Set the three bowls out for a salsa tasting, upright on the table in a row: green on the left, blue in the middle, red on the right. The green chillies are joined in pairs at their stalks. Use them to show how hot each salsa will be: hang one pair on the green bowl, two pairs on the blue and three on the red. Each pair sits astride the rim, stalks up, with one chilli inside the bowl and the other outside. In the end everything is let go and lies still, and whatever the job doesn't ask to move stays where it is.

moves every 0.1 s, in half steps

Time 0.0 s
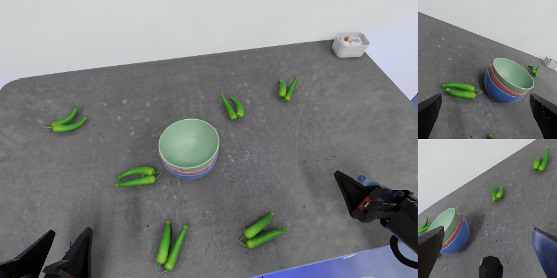C555 R563606301457527586578559521088 L445606276521521596588453491088

L523498519487514514500
L546496538473530525500
L570490559470542537480
L584492570473548542480
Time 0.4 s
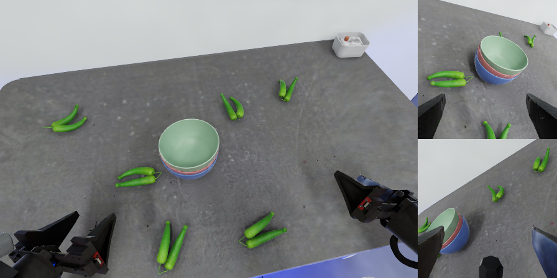C555 R563606301457527586578559521088 L456605284536542584591463480075

L595498578477550546467
L600500583478550549477
L601508585478548549475
L601516585478546551486
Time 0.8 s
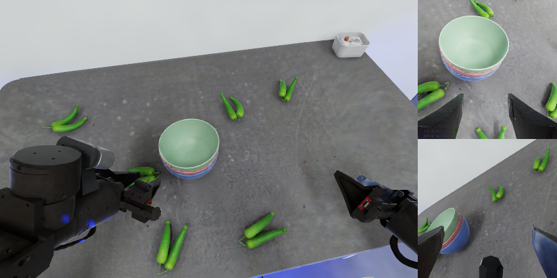C555 R563606301457527586578559521088 L476606302543566562588485455040

L596524580478546551492
L593532575478546551500
L577546562478542549500
L564554549479538545500
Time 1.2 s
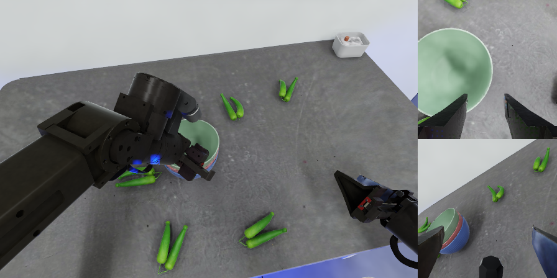C555 R563606301457527586578559521088 L494611317535584541574502433035

L535556529483528535500
L520552514487522526500
L505532503491512515500
L502516500497506505500
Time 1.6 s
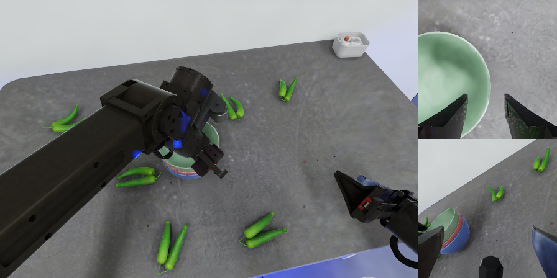C555 R563606301457527586578559521088 L498618320527591531565507425035

L500506498
L500506500
L500504500
L500504500
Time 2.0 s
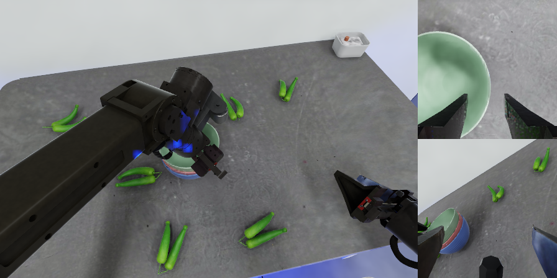C555 R563606301457527586578559521088 L498618320527591531565507424035

L500504500
L500504500
hold
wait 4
L506514501
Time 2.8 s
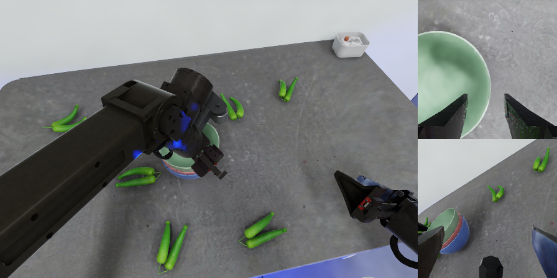C555 R563606301457527586578559521088 L498618320527591531565507424035

L513528505
L513540507
L511540508
L509530508
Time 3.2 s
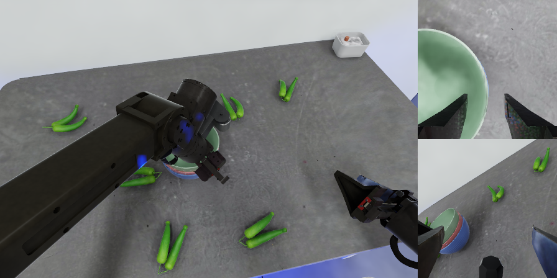C555 R563606301457527586578559521088 L499625321527592530564507424035

L507526507
L505520505
L505518505
L504510503500498500494
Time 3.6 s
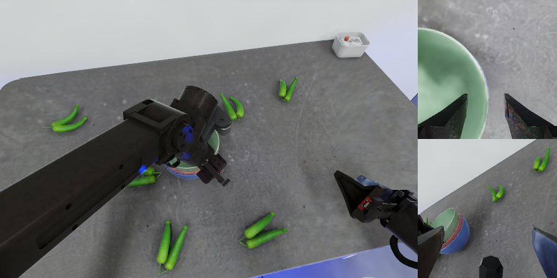C555 R563606301457527586578559521088 L500629322527591531564507424034

L504504501500498500494
L502500500500498500467
L502500500500498500470
L502500500500498500484
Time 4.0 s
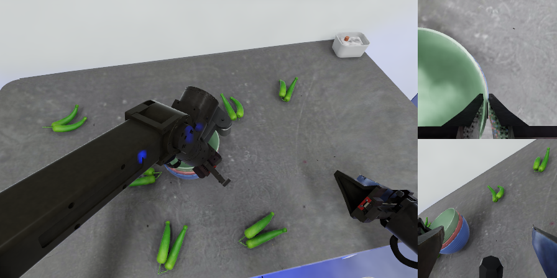C555 R563606301457527586578559521088 L500629322527591530565507424004

hold
hold
hold
L500486500
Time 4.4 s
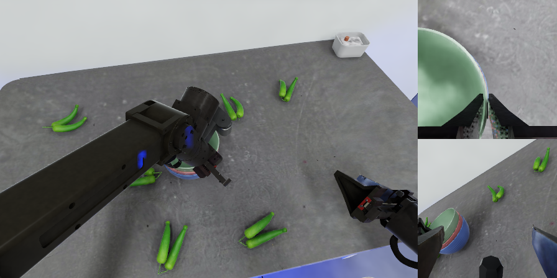C555 R563606301457527586578559521088 L500629322526592530565506424004

L500474500
L498452502
L496438501
L466426506500494502496
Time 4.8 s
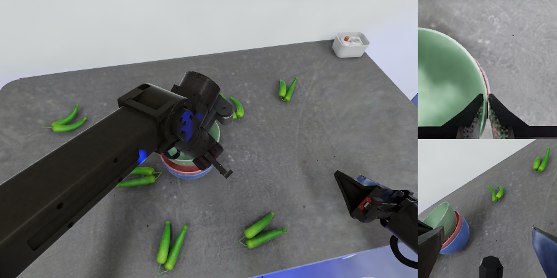C555 R563606301457527586578559521088 L500620323526591531565507425004

L435420510500486502496
L416442512499480504496
L416464514501480504496
L422482513499482504496
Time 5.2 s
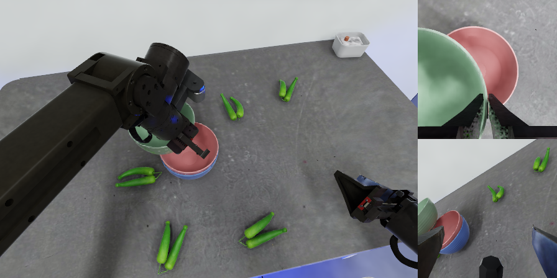C555 R563606301457527586578559521088 L486611326521592533574507433004

L447486508500488502496
L445492510502486500496
L438496512502484500496
L421498517502480500496
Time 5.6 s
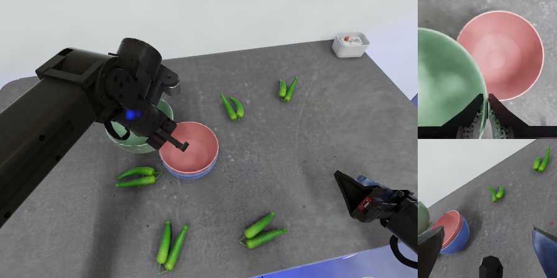C555 R563606301457527586578559521088 L475611327517593534580507441004

L444498513504486503496
L449506512504486503496
L444514513502486500496
L425520518502480500496
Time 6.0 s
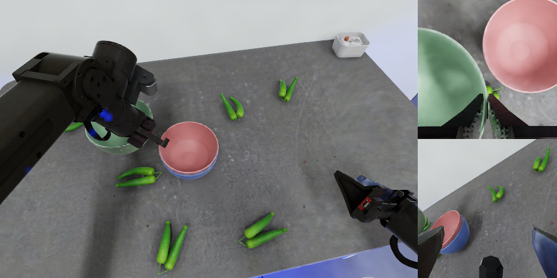C555 R563606301457527586578559521088 L463614330512593535586508449004

L444512513504486501496
L455518511504488501496
L453528513504488501496
L438538516504484503496
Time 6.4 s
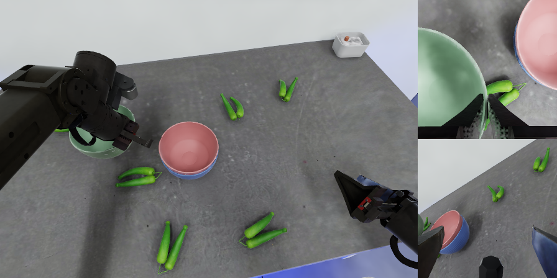C555 R563606301457527586578559521088 L453620331508593535590509457004

L453524513504488503496
L467526512504490501496
L478534510502494500496
L476536508502494500496
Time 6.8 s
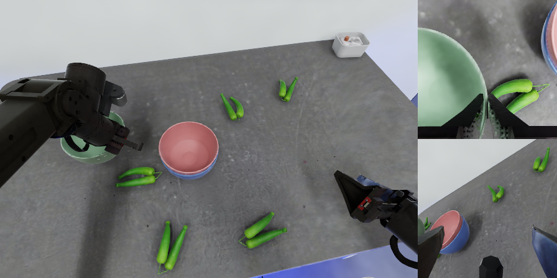C555 R563606301457527586578559521088 L447626333505593536592510463004

L476528509502494500496
L480522508
L489512506
L493512503
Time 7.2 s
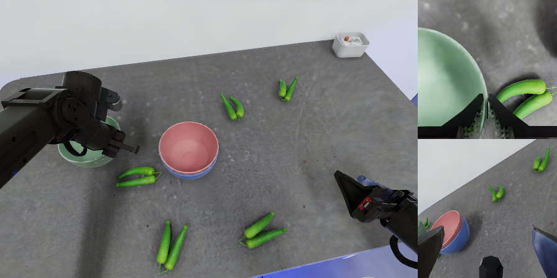C555 R563606301457527586578559521088 L444630333504593536593510465004

L495512503502498500496
L495514503
L495514503
L493514505
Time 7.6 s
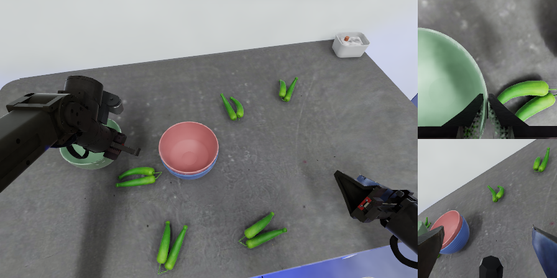C555 R563606301457527586578559521088 L444633333504593536593510466004

L493514503
L495508503
L495502503
L495500503
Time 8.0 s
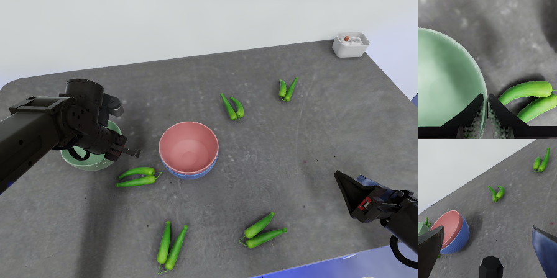C555 R563606301457527586578559521088 L443634334504593536594510466004

L496500501
hold
hold
hold
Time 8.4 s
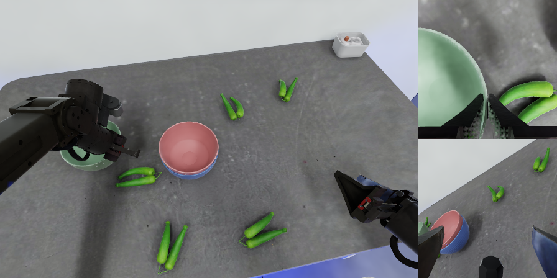C555 R563606301457527586578559521088 L443635334503593537594510466004

hold
hold
hold
L500506500
L500514500
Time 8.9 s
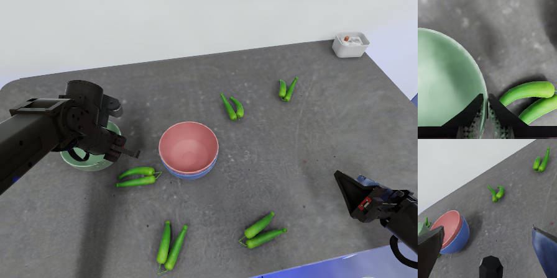C555 R563606301457527586578559521088 L443636334503593537594510466004

L500518502
L500518502
L500518502
L500518500
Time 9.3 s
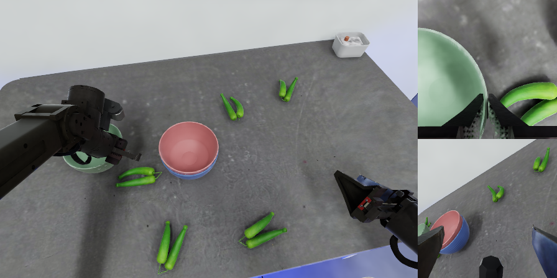C555 R563606301457527586578559521088 L443638334503593537594510466004

L500512500
L500506500
R472504507486490487500 L500504500500500500525
R443508511472480476500 L500504500500500500525
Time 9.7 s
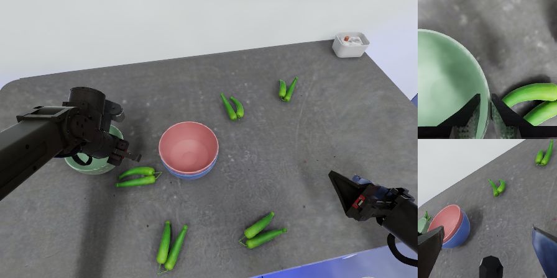C555 R559607302454534582579557521088 L443639334503593538594510466017

R415508520471474464488 L500504500500500500518
R399510525474472458488 L500504498
R388514529480472455478 L501490496
R384514530485474454484 L501476496
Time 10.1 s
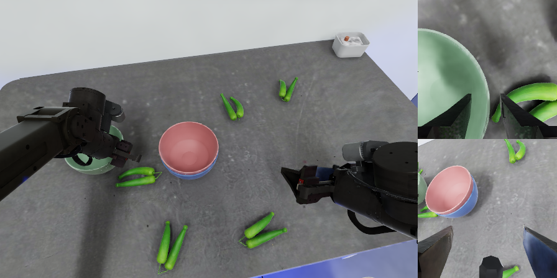C555 R537609306451560563587540529066 L443639334503593537594510466028

R382514530491478453477 L501454494
R382514532495480454484 L501436496
R384516532497484455482 L485424473504496501500
R384518532499486453489 L469418449508492500500
